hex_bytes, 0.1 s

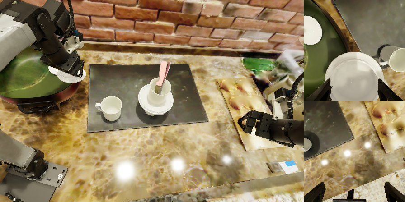R 403 404 183, 10 88 45, 97 2 -25, 93. L -214 487 389, 9 97 21, 94 -1 -34, 73. Camera 710, 15 85 51, 98 -18 0

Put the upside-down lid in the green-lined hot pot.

80080080080080080000081677F8228157ED7BDA9F
